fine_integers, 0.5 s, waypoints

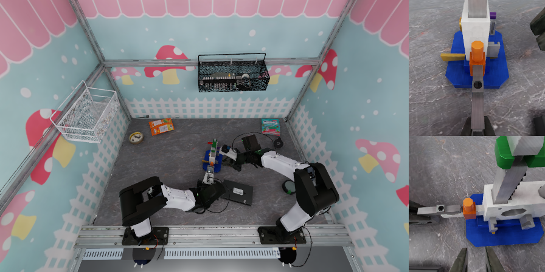R 322 -64 100, 18 74 -65, 97 -24 0, 19. L 256 14 55, 85 -16 -51, -19 -98 0, 10. Camera -125 46 876, 63 -1 -78, -1 -100 0
32218,-6396,9957,-19315,-15186,-8950,1949,25629,1402,5495,26393,-2507,15093,984

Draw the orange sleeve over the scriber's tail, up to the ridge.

32220,-6400,9957,-19316,-15185,-8951,1959,25565,1522,5302,26381,-2489,15069,0
